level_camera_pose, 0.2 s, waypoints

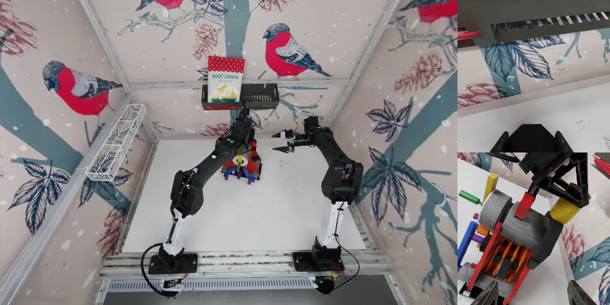R 214 652 606, -94 30 17, 2 -44 90, 59. L 72 606 669, 22 38 90, 97 1 -24, 38. Camera 897, -2 77 64, 100 2 0
R554663401406530517502456590059 L518652417522538590597501476038

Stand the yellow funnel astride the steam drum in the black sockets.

R554663402406530517502456590060 L518652417521538590597501477056
